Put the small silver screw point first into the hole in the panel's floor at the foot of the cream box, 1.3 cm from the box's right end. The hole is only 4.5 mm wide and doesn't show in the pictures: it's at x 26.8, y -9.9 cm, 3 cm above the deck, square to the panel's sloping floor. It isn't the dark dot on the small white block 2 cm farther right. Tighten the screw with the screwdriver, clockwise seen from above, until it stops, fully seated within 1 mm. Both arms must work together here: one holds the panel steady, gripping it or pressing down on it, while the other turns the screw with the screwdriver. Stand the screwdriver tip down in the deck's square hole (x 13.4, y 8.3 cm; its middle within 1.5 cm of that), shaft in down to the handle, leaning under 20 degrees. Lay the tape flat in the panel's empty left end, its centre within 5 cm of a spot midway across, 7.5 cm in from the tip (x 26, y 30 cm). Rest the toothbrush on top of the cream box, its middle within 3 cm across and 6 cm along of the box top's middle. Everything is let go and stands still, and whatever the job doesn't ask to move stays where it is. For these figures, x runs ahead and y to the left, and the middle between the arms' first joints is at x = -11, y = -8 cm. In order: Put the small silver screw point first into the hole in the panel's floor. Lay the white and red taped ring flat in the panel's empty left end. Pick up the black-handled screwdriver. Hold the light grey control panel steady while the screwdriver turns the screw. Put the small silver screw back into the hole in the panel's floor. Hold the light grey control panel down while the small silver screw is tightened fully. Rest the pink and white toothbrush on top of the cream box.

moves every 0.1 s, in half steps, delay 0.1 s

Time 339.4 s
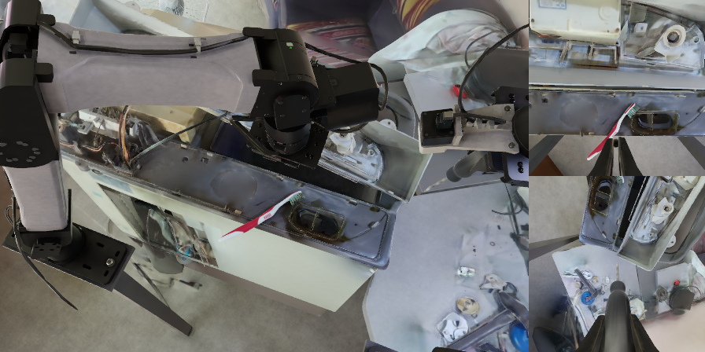C564 R565614309487597519505482598023 L510643329507595530594504466007

L553496570563508486500
L560504579563510486500
L567510583561512489500
L556516567550510494500
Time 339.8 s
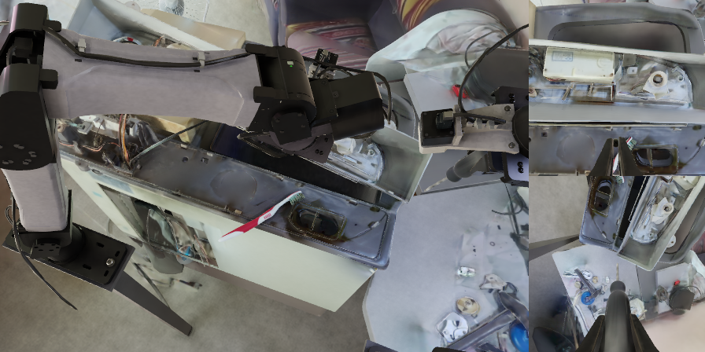C564 R565614309487597519505482598023 L516641338515584552593505464007

L553534568543508496500
L547554570540506501500
L534574567532504503500
L524578562524502504500
